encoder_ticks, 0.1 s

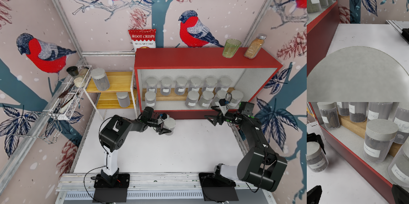R joints -24 75 56 -34 -62 -48, 333 -290 242, 62 69 -39, 74 -67 -2, 91. L joints -31 113 56 25 57 26, 311 -47 110, -4 -96 -29, -100 4 3, 80. Camera -123 66 883, 65 0 -76, -1 -100 0
1780,2907,2690,1664,1348,1499,91,1694,3337,2689,2330,2700,2348,80

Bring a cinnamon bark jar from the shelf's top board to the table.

1780,2907,2690,1664,1348,1499,92,1684,3393,2712,2346,2764,2386,73
